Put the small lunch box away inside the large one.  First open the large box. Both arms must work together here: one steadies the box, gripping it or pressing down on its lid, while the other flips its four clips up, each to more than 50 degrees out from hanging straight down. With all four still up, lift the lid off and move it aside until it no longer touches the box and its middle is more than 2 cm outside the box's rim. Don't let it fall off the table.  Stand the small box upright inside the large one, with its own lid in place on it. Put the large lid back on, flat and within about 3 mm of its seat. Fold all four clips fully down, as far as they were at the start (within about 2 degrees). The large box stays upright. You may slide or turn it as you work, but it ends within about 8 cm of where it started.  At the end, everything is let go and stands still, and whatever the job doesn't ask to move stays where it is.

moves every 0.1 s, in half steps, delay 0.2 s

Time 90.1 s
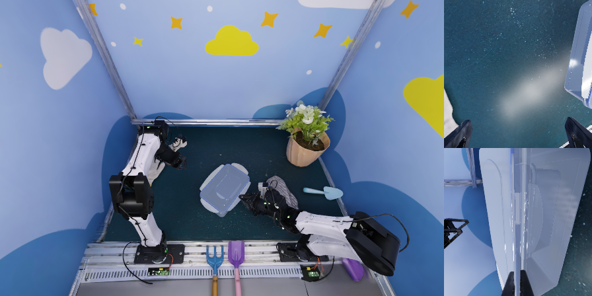C551 R527699339426541554532591475002 L452683371526596510584482448090

R505520497496504493499
R505520497496504493499
R505520497496504493499
R505520497496504493499
R505520497496504493499
R505520497496502493499
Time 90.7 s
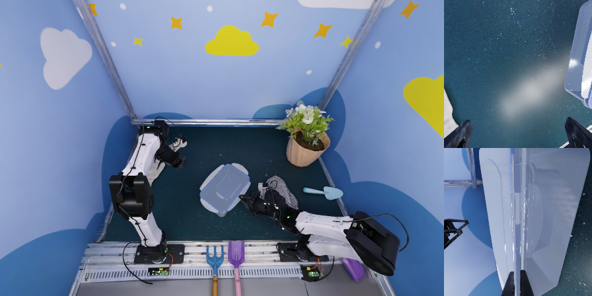C551 R527699339427541554532591475002 L452683371526596510584482448090

R506520498496502493499
R506518498496502493499
R506518498496502493499
R506518498496502493499
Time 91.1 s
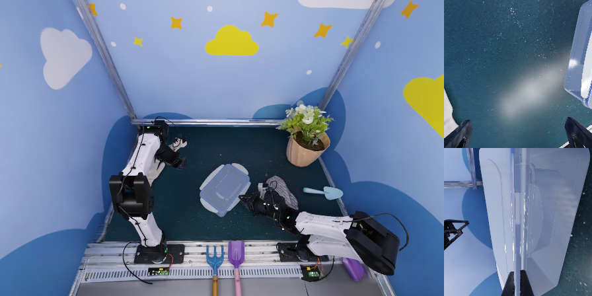C551 R527699339427541555532591475002 L452683371526596510584482448090

R506518498496500493499
R506518498496500493499
R506518498496500493499
R506518498496500493499
R506518498496500493499
R506518498496500493499
R507516496494500492539 L503500491501500504460
R507514496494500492539 L507500481500502507460
R505502497494500494525 L519498471499504510460
R497476502 L526492466502504511460
R502478496499500503500 L532490462502506511460
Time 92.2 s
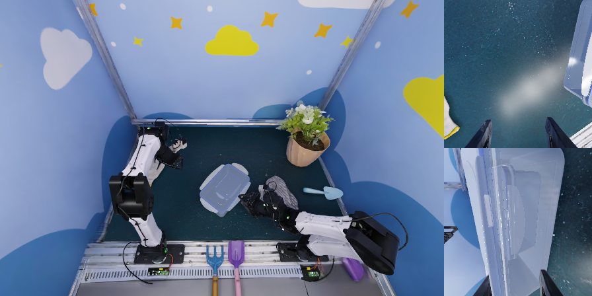C551 R528703338430547554537588471039 L453685368526596508583482448046

R507480493498498501500 L532492462502504511478
R514480488497498499500 L531494463501502512500
R519480482496498498500 L531498463501502512500
R528476474496496491500 L532498465502502513500
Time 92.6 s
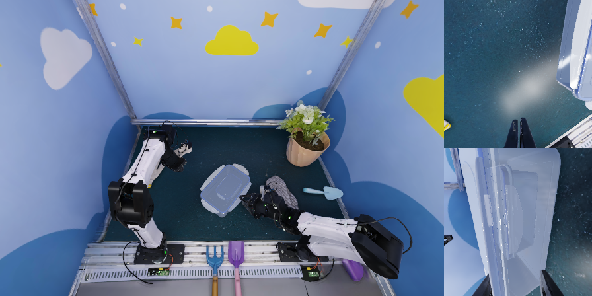C551 R530703336431550553539587469039 L459683361523597507580485443000

R538472470497494485500 L530498466503502512500
R525448476506480470500 L531498467505502511500
R511426483513468458500 L529498468507500510500
R487410509522458457500 L531500470507500510500
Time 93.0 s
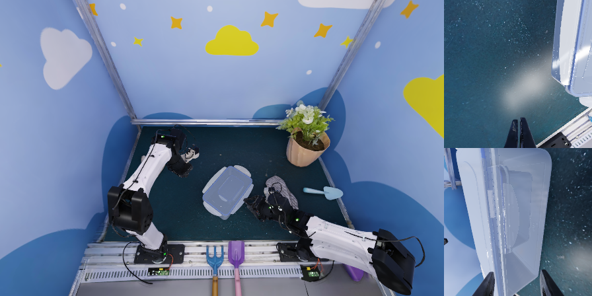C551 R535702332434556550546583469040 L465684355520598505578487439000

R474408527528452462500 L532500472508500512500
R475438550526450463500 L533502473509500511500
R475458564524448465500 L533504473509500511500
R477468573521444467500 L530506473508498509500
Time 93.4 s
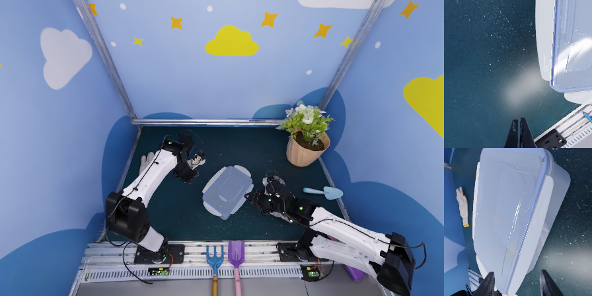C551 R535691336442569544572568486040 L472684347516599504575491435000

R473468578521442470500 L531506475510498508500
R473468578520438472500 L533508473510498508500
R474470580518438476500 L534506475510500508500
R475472579514436478500 L534506475512500507500
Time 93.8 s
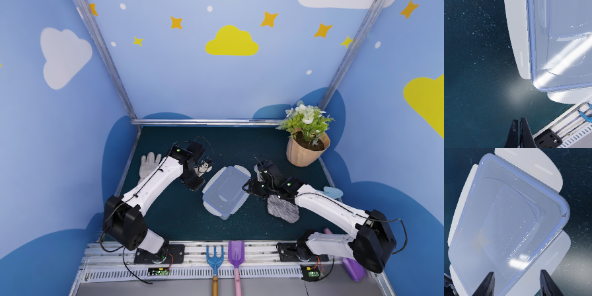C551 R534693349451581533587550506040 L478686340512599505573494432000

R475474579511436481500 L534508475512498507500
R474472580511436483500 L534508472512498507500
R475474581509438489500 L536508474513498506500
R478474575510446493500 L532506479512498504500
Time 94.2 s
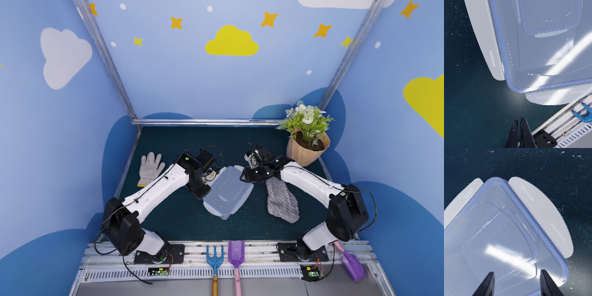C551 R532693362458588521588535532040 L484688333510599506569497428000

R478474568509452499500 L527506482511498505500
R479472552509464503500 L519502489509496503500
R478468543510472508500 L513502494507496503500
R479466530512482511500 L504500499506494501500
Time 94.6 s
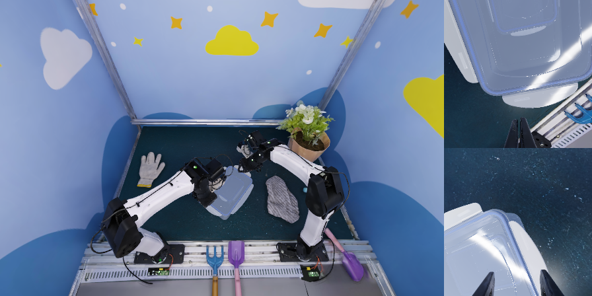C551 R531694374461591513581527552040 L489689328509599508567500425000

R479464526513490513500 L502498503504496502500
R478466522512496514500 L501498504506496501500
R480466520510498515500 L502498506506496501500
R480466520510498515500 L502498506506496501500
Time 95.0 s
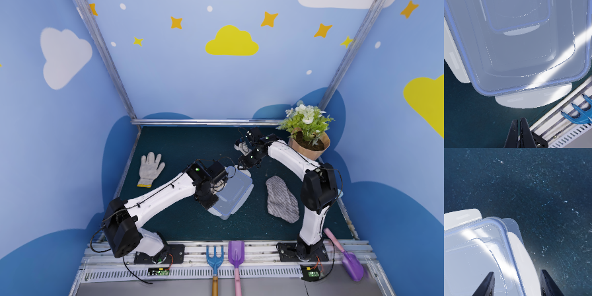C551 R531693376462592512578525558040 L490690327508599507567500426000

R480466520510500515500 L502498506506496501500
R480466520510500515500 L502498506506498501500
R480466520510500515500 L502498506506498501500
R480466520510500515500 L502498506506498501500
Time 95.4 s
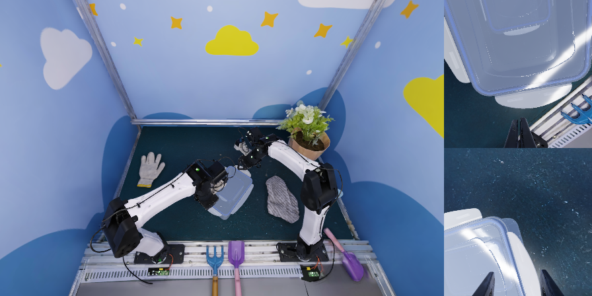C551 R531693376462592512577525558040 L490690327508599507567500426000

R480466520510500515500 L502498506506498501500
R480466520510500515500 L502498506506498501500
R480466520510500515500 L500498507
R480468520510500515500 L499498506
R485470517508500512500 L501498504
R491476511506500508500
R494482506503502505500
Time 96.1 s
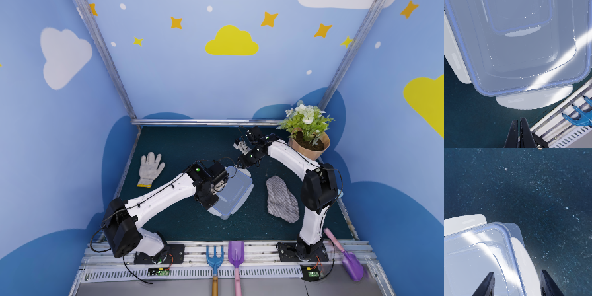C551 R529691378458590514576526559040 L490689327508599509568501426000

R496486505
R496488505
R496486505
R496486505
R496486505
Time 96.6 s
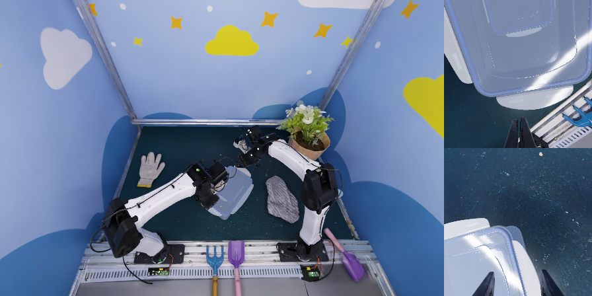C551 R528691378457589514576527560040 L490689328507599509568502427000

R496488505
R498488504
R498490504
R497490502
R497490502
R497490502
R509486492501500509461 L519502492503508501500
R520482480502500511461 L539506483507516503500
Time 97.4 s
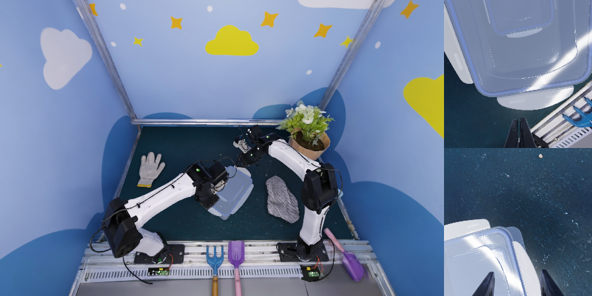C551 R528690378457589515576527560040 L490689328507599510568502427000

R522504483501502509482 L539516483506514498500
R515524490502500503500 L526524492504508495500
R506540501501498502500 L506538498
R507550503499498498500 L494544494
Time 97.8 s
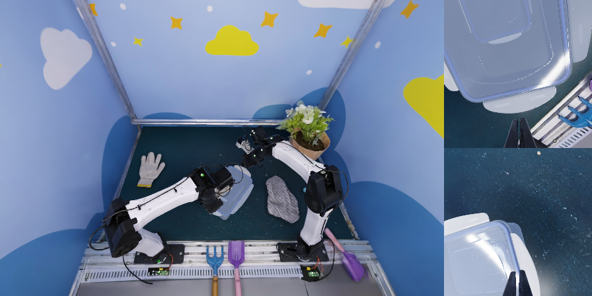C551 R531690377454588516576529558000 L496690324510599512561504421000

R513556506496498498500 L491542489500498500500
R520564508494498494500 L489538488500498500500
R518572502491498497500 L493538493
R514574493489496498500 L495538496503498498500
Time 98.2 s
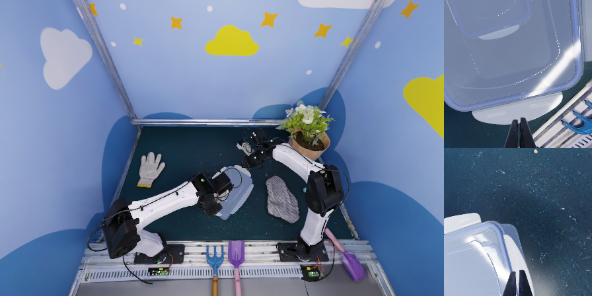C551 R532695378454587517576529558000 L493697322509599511562504422000

R509566482481492503500 L502536503512498492500
R508564476471490507500 L506536508520500487500
R503562472461486514500 L513534516530500480500
R498556468457482519500 L521530524537500473500
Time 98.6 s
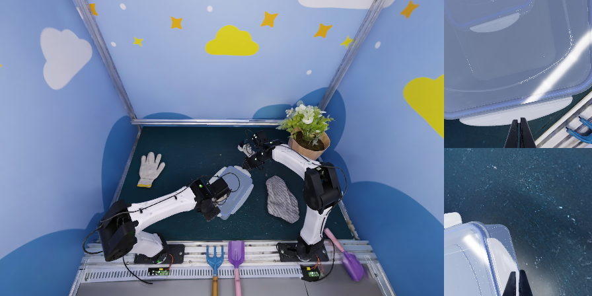C551 R533700379452587514575532558000 L492702321511598514562505422000

R492548462458478523500 L530522535543502467500
R485540455457474526500 L538514542546504465500
R477526448460472527500 L540506546546504467500
R472520444463472527500 L541500547543506471500
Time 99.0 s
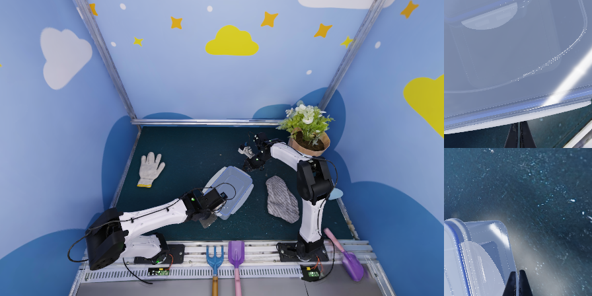C551 R534708379444582496567549556000 L492709321522593530562510422000

R472508432463476524500 L545480549539504472500
R470502426463478520500 L548460550536502471500
R472496422462484515500 L553442551535500470500
R468494416461486514500 L560426558534496468500
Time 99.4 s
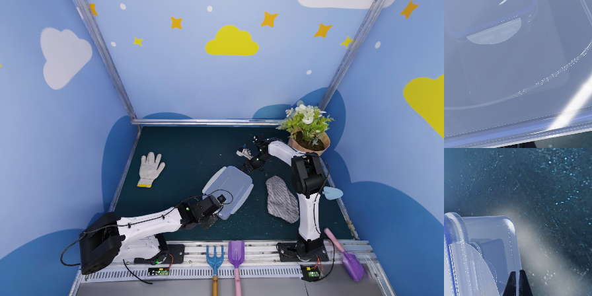C551 R532710376438576482557560557000 L494712324530586541561516423000

R474498431471490510500 L549444544524498475500
R475502447478490507500 L537460531517502482500
R490506471485494503500 L511484505506504494500
R504510495494496499500 L485506481496506508500
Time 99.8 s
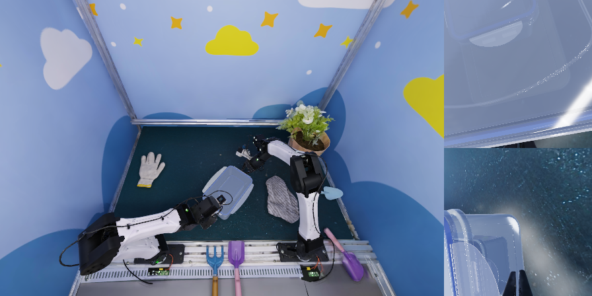C551 R532710376438576481555560558000 L493712325530585542561517423000

R518506505491498497500 L467506464493506512500
R533502514488500496500 L450510447489504517500
R537476519498508487500 L440486439473500528500
R539450519510518479500 L433462439458496538500
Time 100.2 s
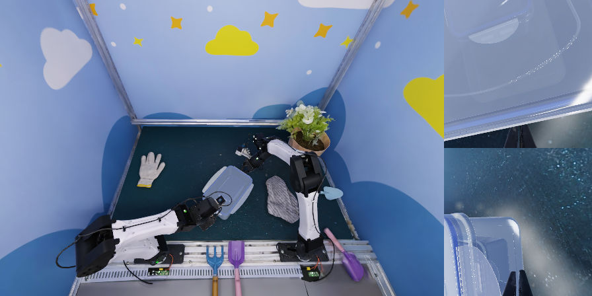C551 R532709379437576482554559560000 L492711321531586541559517421000

R529416493518522469500 L466414460452496537500
R519376475524524465500 L497382473449498529500
R538392434524496465500 L489410519458494513500
R562436399519468463500 L467450555468492499500
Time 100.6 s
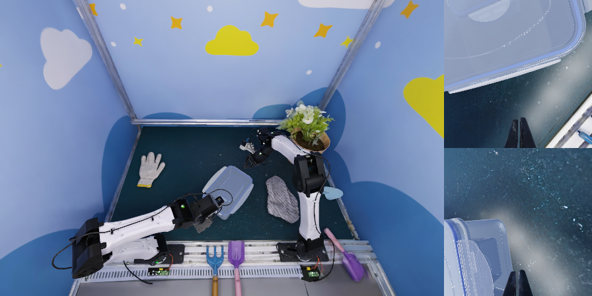C551 R537702383443582492564550559000 L489699317521593529558512419000

R584490384513452458500 L441486585473488496500
R591516384512442453500 L448492599477490494500
R567512395519436456500 L499490618482492488500
R545500405526434459500 L538494626486492483500
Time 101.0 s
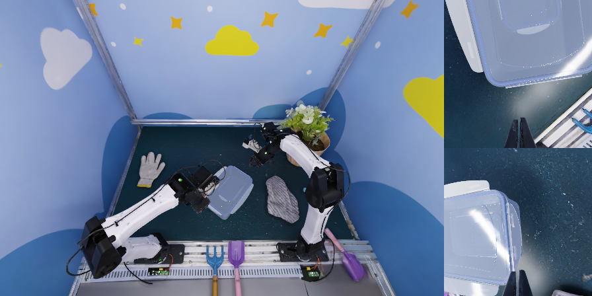C551 R543687372455589500562531573000 L483689329518596520570502428000

R502498410529432461500 L572502616486492483500
R475504411531432463500 L587508606486490483500
R457512406528434462500 L575508584487490484500
R454516406526436463500 L561510567487488487500
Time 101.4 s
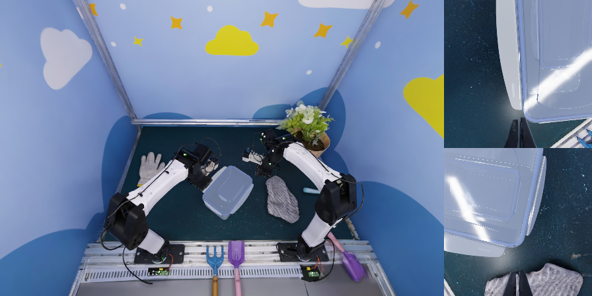C551 R546686359471596502539510592000 L487689349520597514575494435000

R462516415519444468500 L544508548489490491500
R472514425514454471500 L534506537490492492500
R485512445511468476500 L518508519492494496500
R495512456507476481500 L508508509493498497500
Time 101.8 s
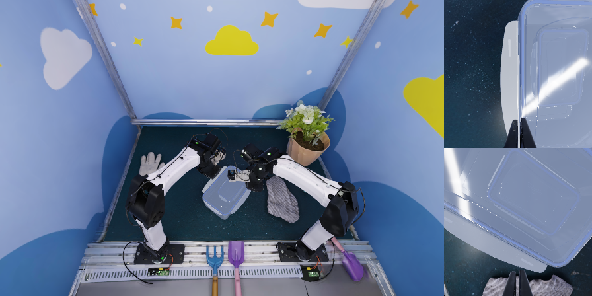C551 R533687342484598506502494600000 L496689362524596513579488439000

R504510471503486486500 L503508501493498497500
R513510480499492491500 L503508501493500497500
R517510486497496492500 L503508501493500497500
R517510486497498492500 L503508501493500497500
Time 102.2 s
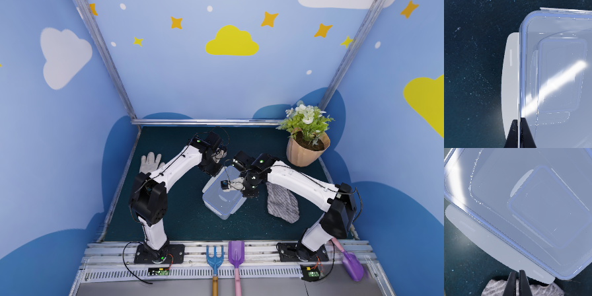C551 R529687338486599509493490599000 L497689362524596513579488440000

R517510486497498492500 L503508501493500497500
R517510486497498492500 L503508501493500497500
R517510486497498492500 L504508502
R517510486497498492500 L504508502
R517510486497498492500 L503504501
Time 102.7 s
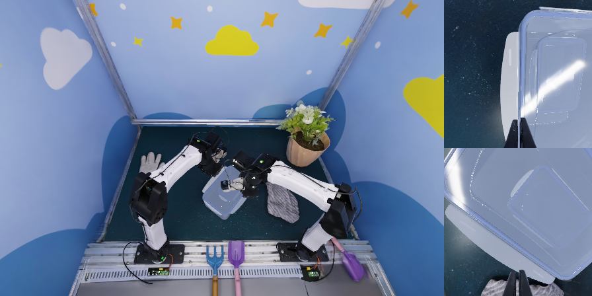C551 R529687338486599509493490599000 L497690362525596511579486440000

R517508489497498492500
R512502492498498494500
R508498494
R507498496
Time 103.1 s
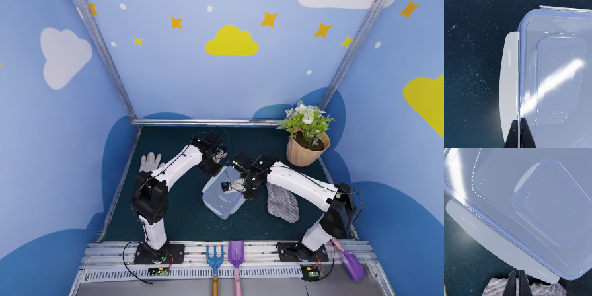C551 R531689337489599507492492599000 L497690362525596510579486441000

R504498495
R502498496
R503498498
R503498498
R503498498
R503498498
R503498498
R503498498
hold
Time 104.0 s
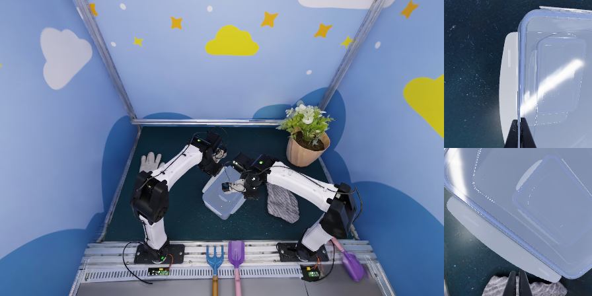C551 R531689337490599507492492599000 L498690362525596510579485441000

hold
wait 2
R491514504504498502500 L504514509501500497500
R481528511506498506500 L508530519
R486536507506498506500 L501542523
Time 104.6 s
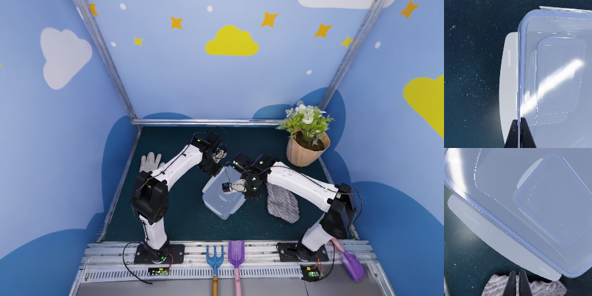C551 R532689337490599507491492599000 L498690363526596510579485441000

R492534506504500507500 L493548519
R501534502504500507500 L486552512
R506532498503500505500 L482550509501502502500
R501534502504500507500 L487550506500504500500
